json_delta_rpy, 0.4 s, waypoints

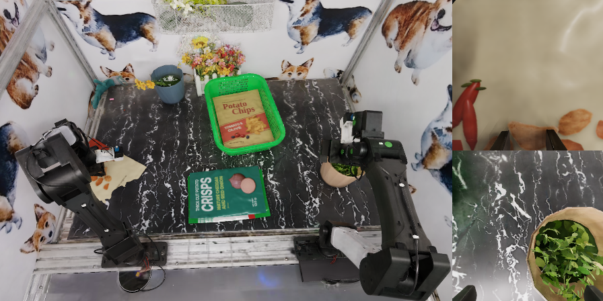R 248 -342 183, 48 -7 -87, -16 -99 0, 92. L 304 473 16, 2 -8 -100, -95 -32 0, 31. Camera -133 23 868, 51 -2 -86, -4 -100 0

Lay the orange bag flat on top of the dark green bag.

{"right": {"position": {"x": 1.5, "y": -1.0, "z": 9.2}, "rotation": {"roll": -0.5, "pitch": -1.5, "yaw": -0.4}, "grip": 1.00}, "left": {"position": {"x": -2.7, "y": -0.4, "z": -6.9}, "rotation": {"roll": 0.2, "pitch": 0.6, "yaw": 0.0}, "grip": 0.01}}
